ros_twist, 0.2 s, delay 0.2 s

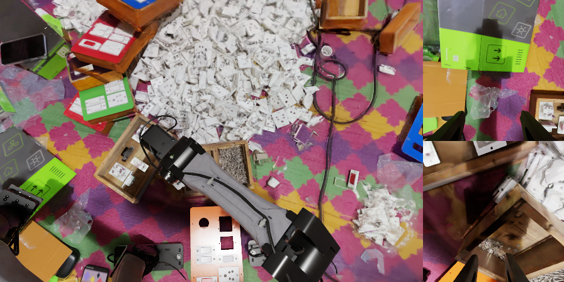R 243 76 98, 7 7 -99, 67 -74 -1, 32. L 150 448 202, 21 36 -91, 86 -51 0, 65. Camera 149 7 769, 25 -1 -97, -4 -100 0

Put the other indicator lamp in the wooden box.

right_twist: {linear: {x: -0.017, y: -0.128, z: 0.005}, angular: {x: -0.01, y: 0.02, z: -0.27}}
right_gripper: {position: 0.032}
left_twist: {linear: {x: 0.000, y: 0.000, z: 0.000}, angular: {x: 0.00, y: 0.00, z: 0.00}}
left_gripper: {position: 0.065}
